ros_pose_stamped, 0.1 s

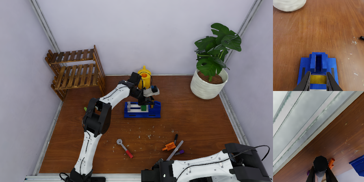R 69 -76 49, 40 -6 -91, 67 70 25, 19. L 435 -44 100, -2 -78 -63, -100 2 1, 28. Camera -108 43 882, 63 1 -78, 0 -100 -1
right_pose: {position: {x: 0.0692, y: -0.0756, z: 0.0488}, orientation: {x: 0.383, y: 0.900, z: 0.055, w: 0.201}}
right_gripper: {position: 0.0188}
left_pose: {position: {x: 0.4346, y: -0.0435, z: 0.1002}, orientation: {x: 0.634, y: -0.644, z: 0.299, w: 0.308}}
left_gripper: {position: 0.0278}

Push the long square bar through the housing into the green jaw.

right_pose: {position: {x: 0.0813, y: -0.0710, z: 0.0620}, orientation: {x: 0.424, y: 0.882, z: 0.068, w: 0.193}}
right_gripper: {position: 0.0000}
left_pose: {position: {x: 0.4346, y: -0.0435, z: 0.1002}, orientation: {x: 0.634, y: -0.644, z: 0.299, w: 0.307}}
left_gripper: {position: 0.0244}
